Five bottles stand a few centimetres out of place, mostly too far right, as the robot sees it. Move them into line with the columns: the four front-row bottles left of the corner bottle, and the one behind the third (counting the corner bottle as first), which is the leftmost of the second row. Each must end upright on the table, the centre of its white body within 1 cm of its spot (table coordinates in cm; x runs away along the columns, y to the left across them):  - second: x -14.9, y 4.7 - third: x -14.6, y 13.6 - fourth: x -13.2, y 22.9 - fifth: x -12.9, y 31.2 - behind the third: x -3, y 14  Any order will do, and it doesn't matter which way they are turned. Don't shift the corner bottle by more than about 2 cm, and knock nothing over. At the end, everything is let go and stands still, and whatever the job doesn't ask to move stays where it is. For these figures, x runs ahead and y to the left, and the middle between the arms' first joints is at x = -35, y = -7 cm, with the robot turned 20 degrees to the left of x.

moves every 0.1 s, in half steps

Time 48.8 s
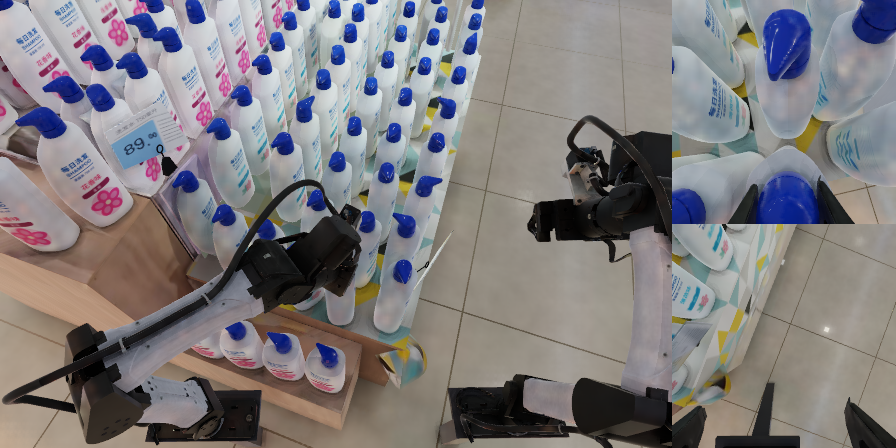C557 R593651345501589546600499501092 L497670340533577555585501447037

L498490508502502496490
L499496506501502498490
L497500505498502499490
L497500505498502499526
L499500506498502499526
L499500506498502499517
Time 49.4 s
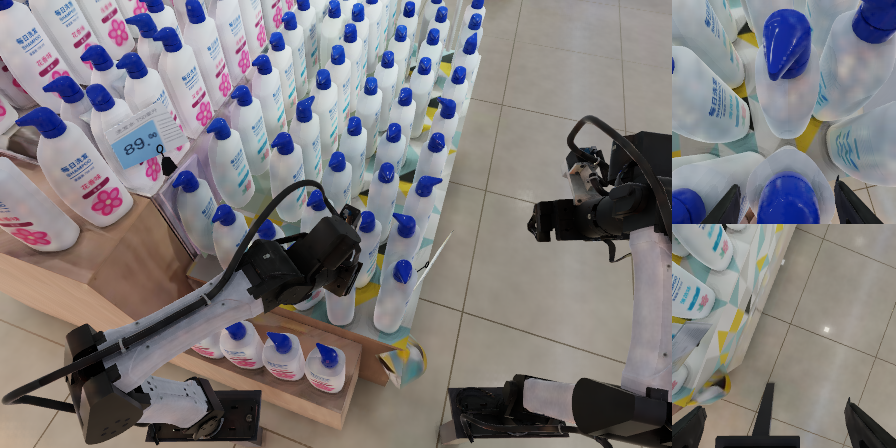C557 R593651345501589546600499501092 L497670339533577555585501447061

L499500506
L497500505
L499500506
hold
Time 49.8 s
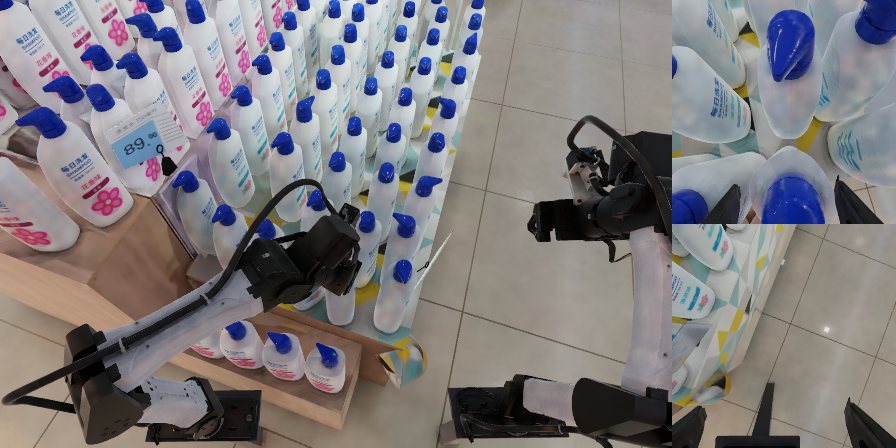C557 R593651345501589546600499501092 L496670340533577555585501448061

hold
hold
hold
hold
hold
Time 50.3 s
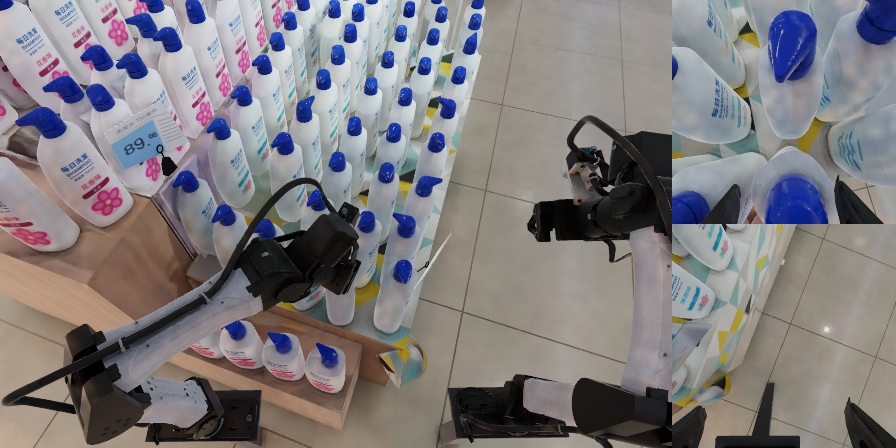C557 R593651345501589546600499501092 L496670340533577554585501447061

hold
hold
L502486501
L500472500
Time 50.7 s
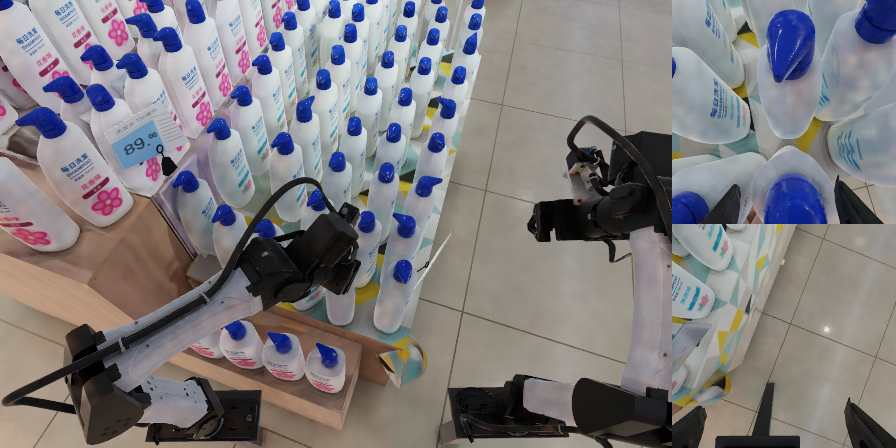C557 R593651345501589546600499501092 L496670340533577554585501447061

L499436502501498498500
L501408503
L479402500504492497500
L454416496503488499500
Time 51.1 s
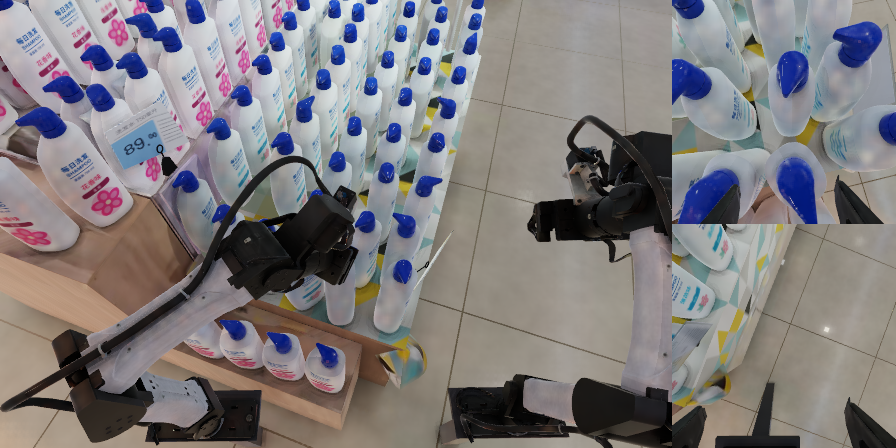C557 R593651345501589546600499501092 L493656339533578554585501447061

L436444493500486500500
L431454493504486497500
L438460490505488496500
L453470491505490496500
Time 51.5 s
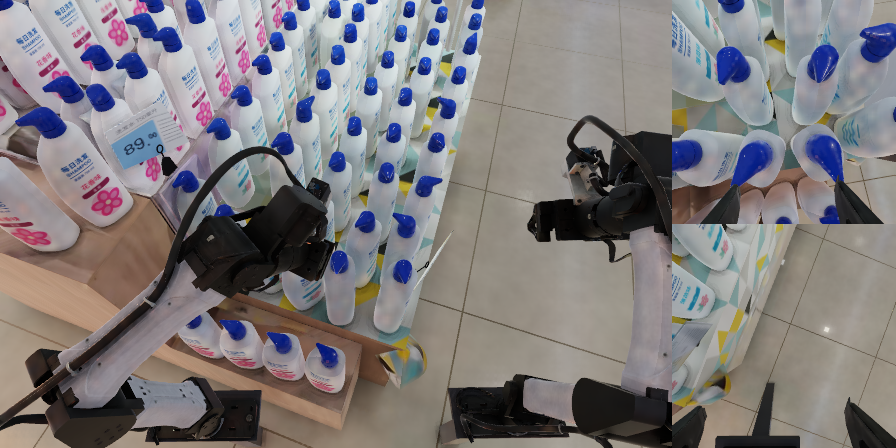C557 R593651345501589546600499501092 L483650338530577556588501453061

L461480493504492497500
L465488493500494500500
L466494491
L472496492
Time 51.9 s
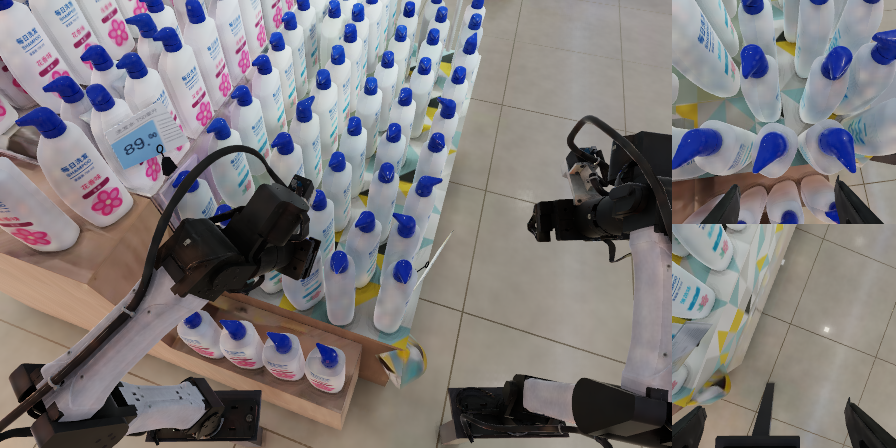C557 R593651345501589546600499501092 L478648337528576558590500456061

L475496491499498502500
L480498491
L481500490499498502500
L480500491
